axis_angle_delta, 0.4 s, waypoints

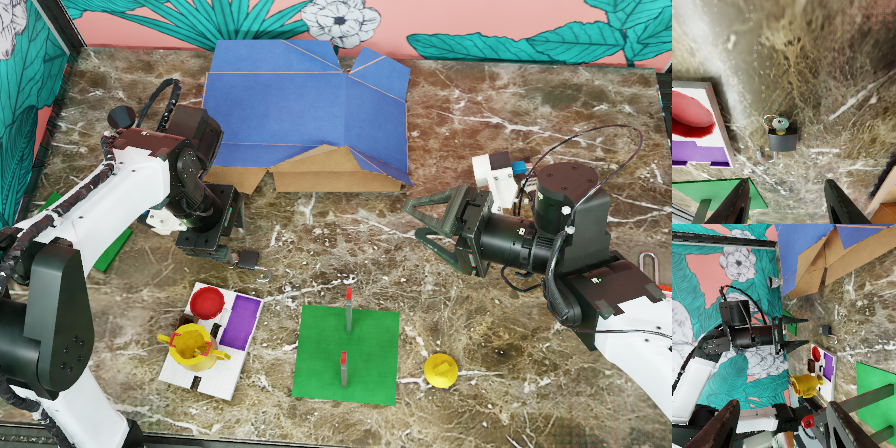R 300 -66 227, 34 87 -35, -13 -32 -94, 59. L 326 201 71, -3 -25 -97, 99 -14 1, 55. Camera -3 3 873, 41 5 -91, 6 -100 -2

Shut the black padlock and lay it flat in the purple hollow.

right position: 0.0 0.0 0.1; gripper: 6.0
left position: -1.7 -1.7 -6.3; rotation: -0.05 0.77 -0.64 2.5; gripper: 5.6
